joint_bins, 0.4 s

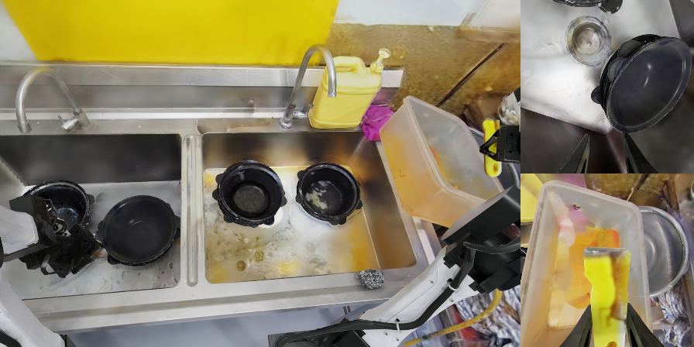R joints -54 125 135 -78 -21 -42, 335 -591 489, 51 -8 -86, -13 -99 1, 32. L joints 21 115 39 -6 22 -24, 281 271 170, 24 -29 -92, 64 -67 38, 34. Camera -17 -1 1000, 51 -16 -84, -11 -99 12

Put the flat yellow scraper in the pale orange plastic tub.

135 148 124 117 141 134 0 129 135 124 141 132 128 97
